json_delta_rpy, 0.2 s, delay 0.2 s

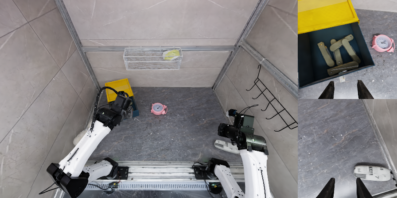R 190 -354 228, 62 -17 -77, -26 -97 0, 33. L 285 216 273, 68 2 -74, 6 -100 3, 34. Camera -135 70 875, 65 1 -76, 0 -100 -1

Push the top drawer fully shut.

{"left": {"position": {"x": -6.2, "y": -24.0, "z": -35.7}, "rotation": {"roll": 2.3, "pitch": -2.8, "yaw": 2.0}, "grip": 0.36}}
